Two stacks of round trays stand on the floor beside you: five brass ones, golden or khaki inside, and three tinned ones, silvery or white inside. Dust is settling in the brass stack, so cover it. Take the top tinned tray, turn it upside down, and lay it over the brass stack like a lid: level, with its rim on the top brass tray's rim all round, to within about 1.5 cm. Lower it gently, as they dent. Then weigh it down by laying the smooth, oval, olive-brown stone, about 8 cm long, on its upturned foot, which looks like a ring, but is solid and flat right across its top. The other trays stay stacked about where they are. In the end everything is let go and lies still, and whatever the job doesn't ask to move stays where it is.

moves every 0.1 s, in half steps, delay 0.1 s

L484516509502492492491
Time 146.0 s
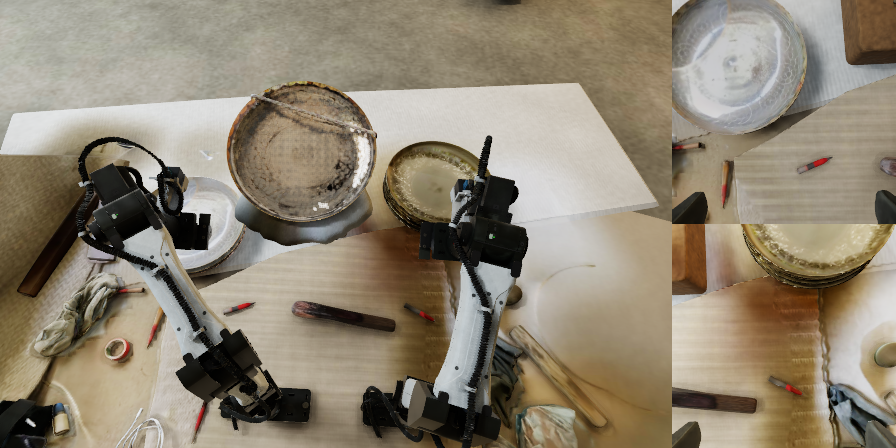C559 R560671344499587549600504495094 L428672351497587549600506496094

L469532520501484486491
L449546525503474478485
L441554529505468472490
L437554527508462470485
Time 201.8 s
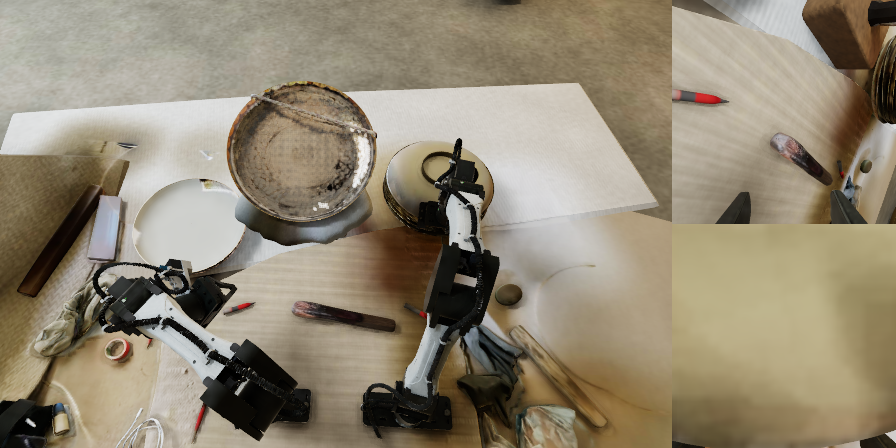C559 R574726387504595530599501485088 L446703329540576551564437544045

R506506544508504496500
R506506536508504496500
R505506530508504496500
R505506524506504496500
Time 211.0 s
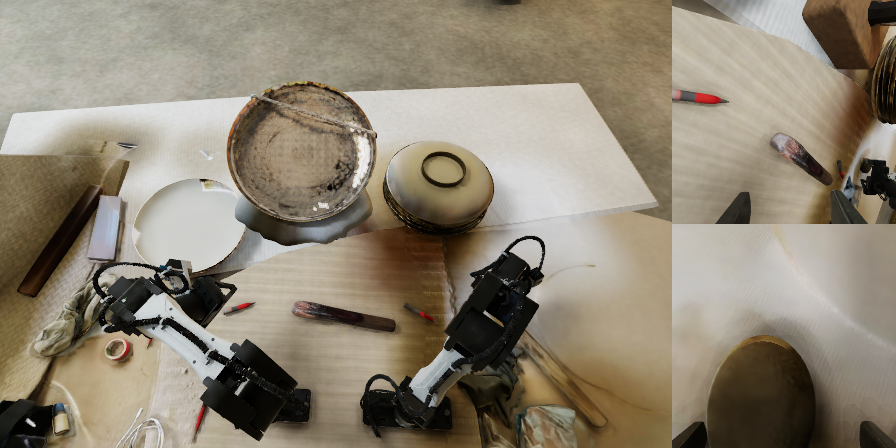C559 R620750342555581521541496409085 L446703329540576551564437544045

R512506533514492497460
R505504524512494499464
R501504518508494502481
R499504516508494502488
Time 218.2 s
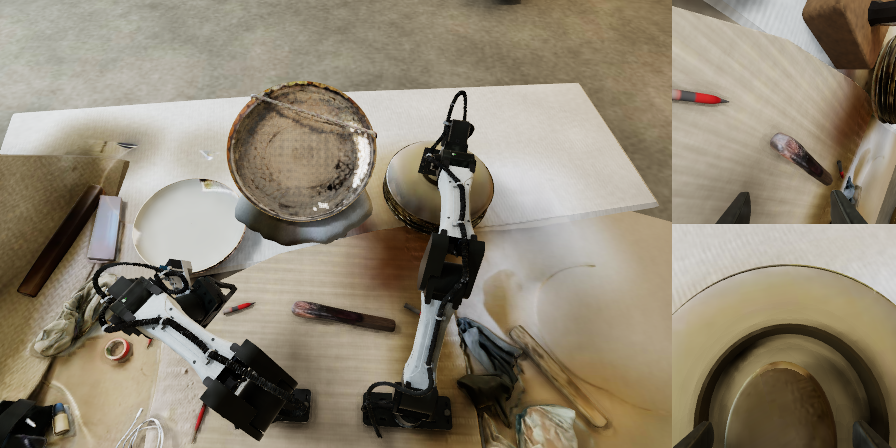C559 R578707425517575564596502472080 L446703329540576551563437544045

R486546499490496502500
R486548497490496502500
R481526485488496503500
R479506473486498505500
R475488443482498505500
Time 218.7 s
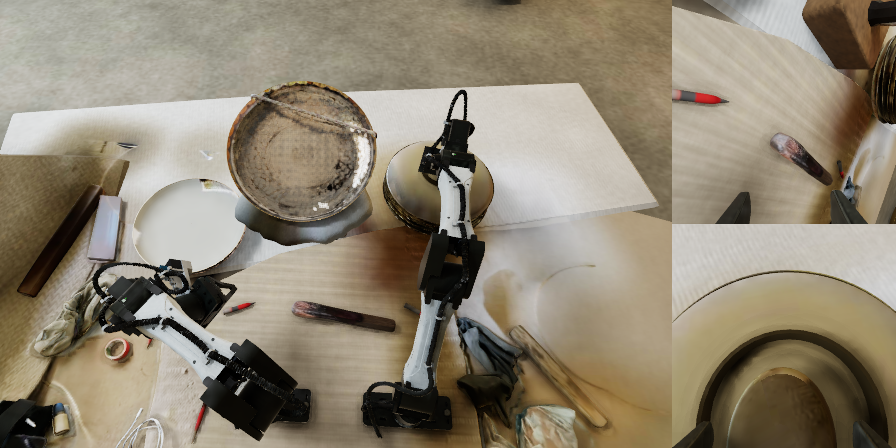C559 R578707425517575564596502472080 L446703329540576551563437544045

R470470415480500505500
R465446394484500505500
R464442384484500505500
R463448394488498503500
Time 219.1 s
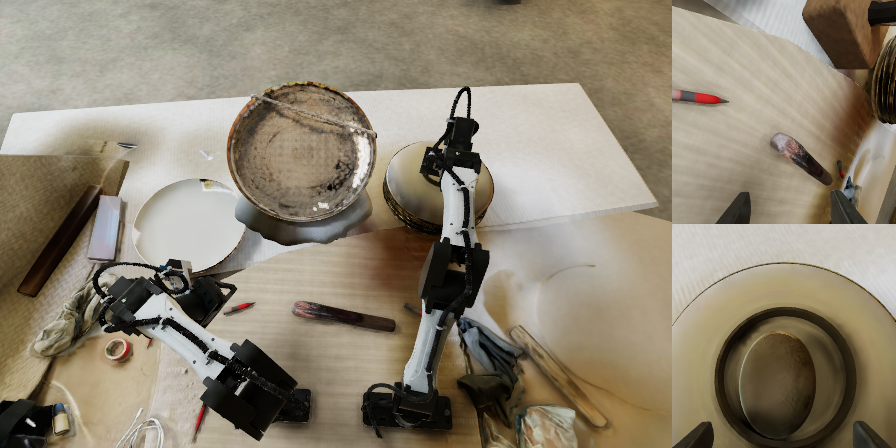C559 R576697415517575563596502472080 L446703329540576551563437544045

R463458408490498501500
R471496435486498503500
R476524461484498503500
R483550477480500503500
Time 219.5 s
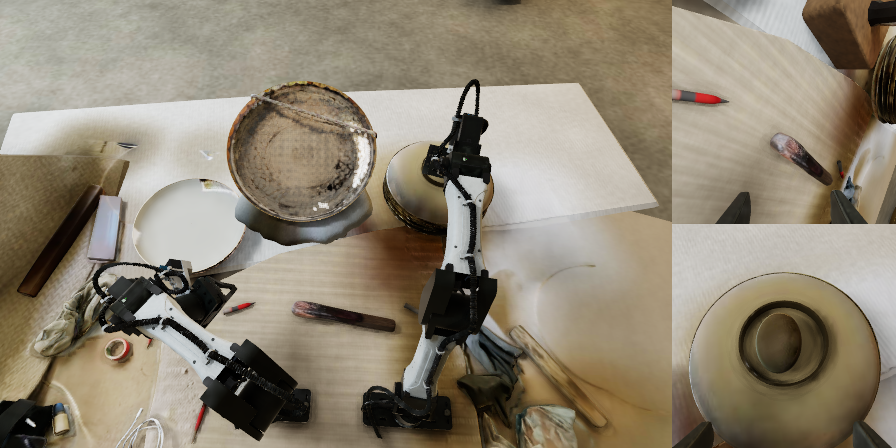C559 R574681404518572568596503472080 L446703329540576551563437544045

R485562481478500503500
R485558483480500503500
R485554483480500503500
R485552483482500503500
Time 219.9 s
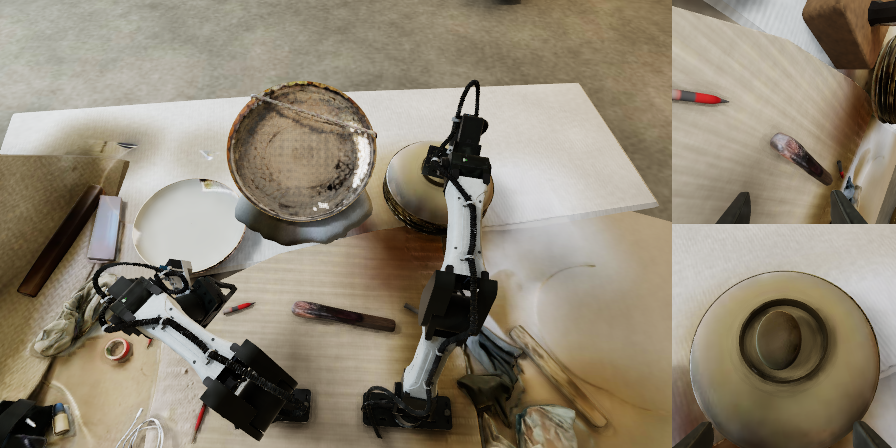C559 R573682403517572567596503472080 L446703329540576551563437544045

R485550485482500503500
R485550485482500503500
R485546485482500503500
R485546485482500503500
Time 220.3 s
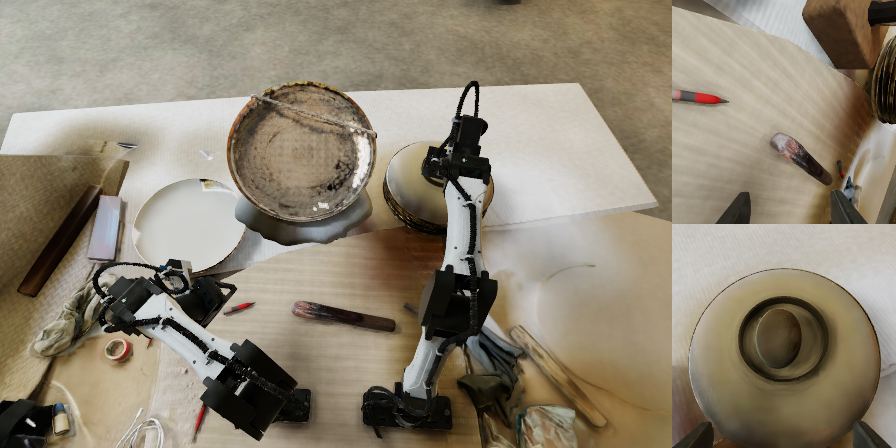C559 R573683403517573566596503472080 L446703329540576551563437544045

R485546485482500503500
R485546487482500503500
R485546487484500503500
R489542489486500503500
R494540490486502503500
R496538490488502503500
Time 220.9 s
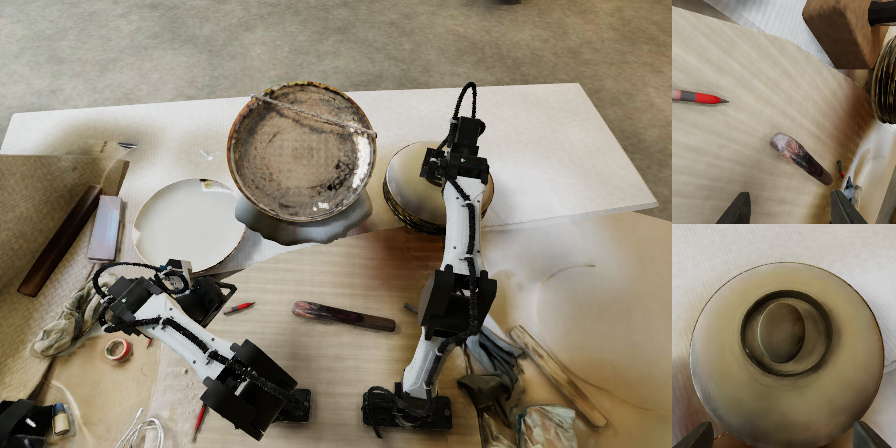C559 R572684403517574565596502473080 L446703329540576551563437544045

R494536490488502503500
R494536490488502503500
R494536490488502503500
R496536490488502503500
R496536490488502503500
R496532492488502501500
R496530492490502501500
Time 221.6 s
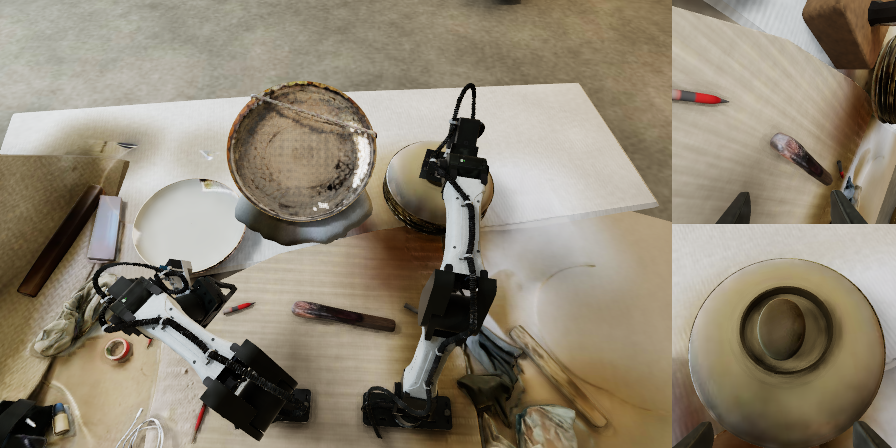C559 R572685402516575564596502473080 L446703329540576551563437544045

R496528494490502501500
R498528494490502501500
R498528494490502501500
R498528494490502501500
R498526494492502500500
R498526496492502500500
R498526496492500500500
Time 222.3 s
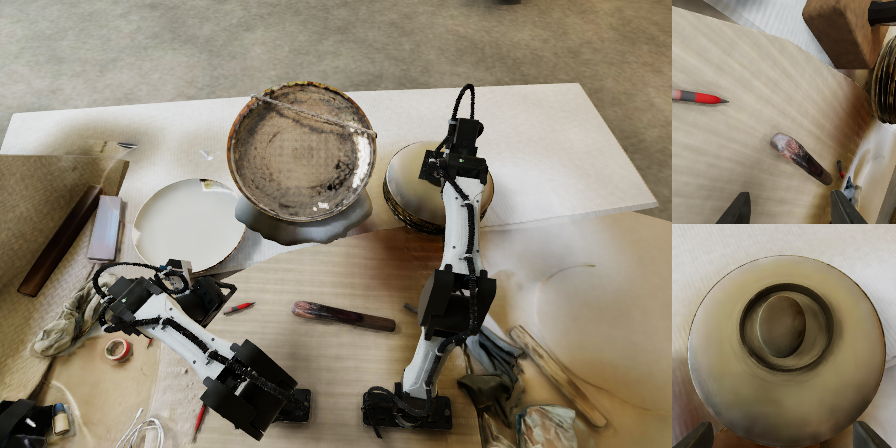C559 R572685402517575564596502473080 L446703329540576551563437544045

R498522496492500500500
R498522496492500500500
R498522496492500500500
R498522498494500500500
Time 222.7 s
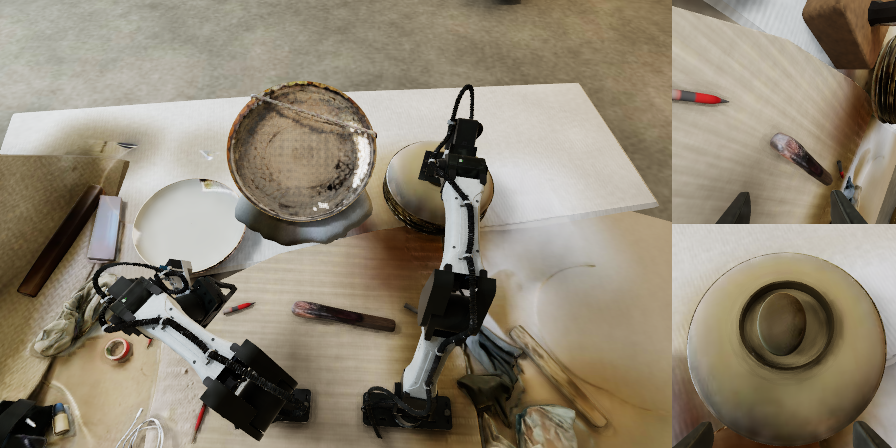C559 R572686402517576563596502473080 L446703329540576551563437544045

R500520498494500500500
R500520500
R500520500
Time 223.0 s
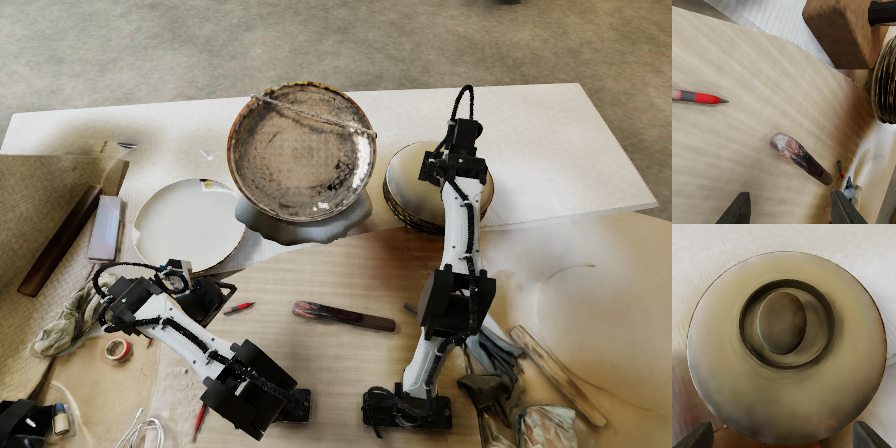C559 R572686401516576563596502473080 L446703329540576551563437544045

done
